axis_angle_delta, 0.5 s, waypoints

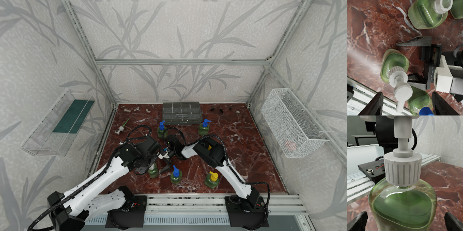R 181 175 48, -68 73 -4, 73 69 2, 90. L 165 188 169, 32 -8 -94, 69 -67 29, 57. Camera -115 56 886, 64 1 -77, 1 -100 -1

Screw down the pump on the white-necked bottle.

right position: -0.6 0.2 -0.1; rotation: 0.49 0.04 0.87 1.0; gripper: 9.0
left rotation: 0.70 0.72 -0.01 0.1; gripper: 5.8
